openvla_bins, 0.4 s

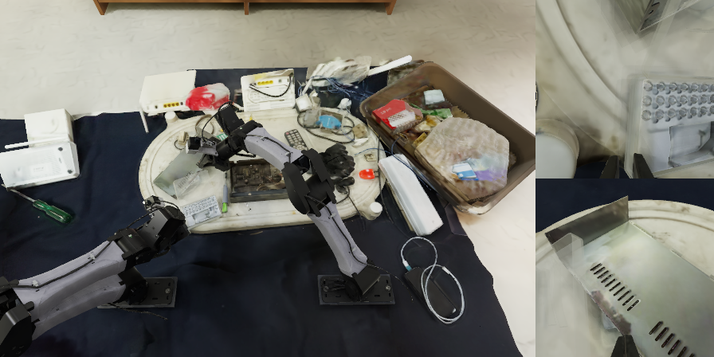R -213 -43 978, -77 43 47, -20 -86 46, 0. L -268 146 921, 10 -9 99, 86 -49 -14, 12. Camera 916, 1 -46 -89

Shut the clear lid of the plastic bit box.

127 134 135 128 128 128 0 126 132 131 128 128 128 33
